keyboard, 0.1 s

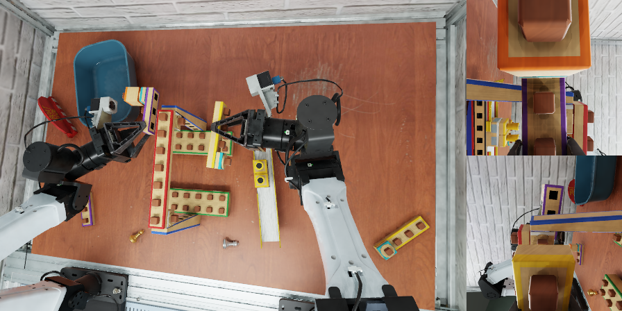R -107 486 102, -99 4 14, 5 100 2, 31. L -276 502 109, 90 5 43, 2 -100 6, 31. Camera 696, -16 98 10, 99 17 0

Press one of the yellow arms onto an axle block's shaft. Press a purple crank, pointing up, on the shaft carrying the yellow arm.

R> a6 f1 s2 k1 q1 x31 L> x31
